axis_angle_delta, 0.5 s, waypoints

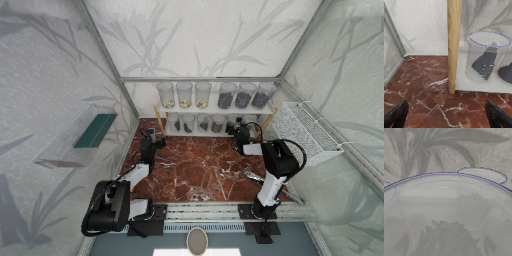R 535 -256 145, 99 -1 -13, 0 -100 1, 88. L 402 300 170, 97 4 -26, 4 -100 0, 93. Camera -53 61 802, 64 0 -77, -1 -100 0

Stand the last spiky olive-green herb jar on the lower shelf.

right position: 2.6 -0.6 -0.4; rotation: 0.27 -0.94 -0.23 3.5; gripper: 4.7
left position: 0.0 0.0 0.1; rotation: 0.07 0.50 -0.86 0.3; gripper: 9.4
